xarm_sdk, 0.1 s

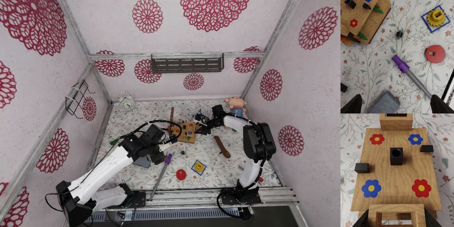R 391 -116 99, 15 74 -65, 98 -21 -1, 54. L 186 102 218, 31 -37 -87, -92 -35 -18, 79. Camera -133 65 891, 64 -1 -77, -3 -100 -1
right.set_servo_cartesian([390.8, -116.4, 99.3, -179.1, -49.3, 77.2])
right.set_gripper_position(469)
left.set_servo_cartesian([185.6, 101.8, 217.9, -168.4, -26.9, -74.5])
left.set_gripper_position(685)

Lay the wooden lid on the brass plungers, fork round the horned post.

right.set_servo_cartesian([393.0, -113.2, 101.6, -179.7, -49.8, 77.9])
right.set_gripper_position(111)
left.set_gripper_position(684)
